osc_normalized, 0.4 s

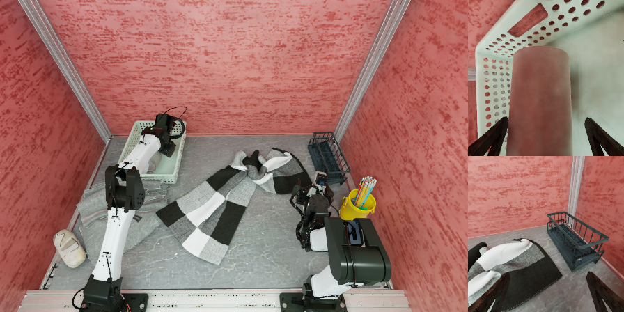R 374 -354 135, 96 -24 -14, -25 -97 -4, 94. L 630 284 65, 53 40 -75, -19 -81 -56, 94. Camera -130 -65 887, 64 0 -76, 0 -100 0

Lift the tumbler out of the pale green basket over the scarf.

[0.000, 0.000, 0.000, 0.000, 0.000, 0.000, -1.00, 0.013, 0.010, -0.018, 0.000, 0.000, 0.000, -1.00]
